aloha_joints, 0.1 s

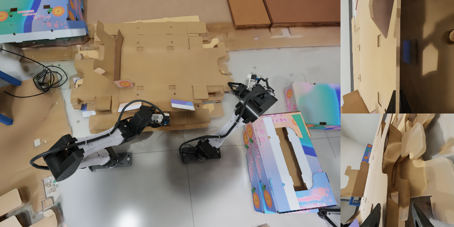R joints -54 128 80 -49 -75 -32, 353 -440 80, 77 59 -25, 8 -47 -88, 42. L joints -56 66 23 7 -20 60, 231 -6 117, 72 -45 -54, -59 2 -81, 3. Camera -151 -29 1017, 36 -6 -93, -8 -100 3
[-0.973, 1.153, 0.410, 0.130, -0.345, 1.047, 0.03, -0.944, 2.238, 1.400, -0.862, -1.310, -0.562, 0.46]

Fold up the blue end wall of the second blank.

[-0.973, 1.153, 0.410, 0.130, -0.345, 1.047, 0.00, -0.871, 2.097, 1.266, -0.591, -1.305, -0.242, 0.47]
